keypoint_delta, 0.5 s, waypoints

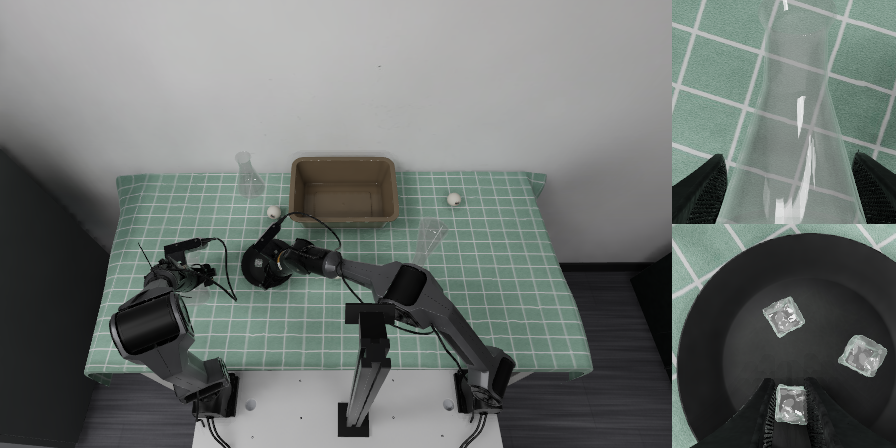R -165 985 465, -40 87 27, 55 0 84, 18. L -369 975 426, -10 93 36, 96 -1 29, 70. Camera 1013, 0 85 52, 100 0 0

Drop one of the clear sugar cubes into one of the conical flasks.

R510473504509500515489500486 L503472502462501488539500512
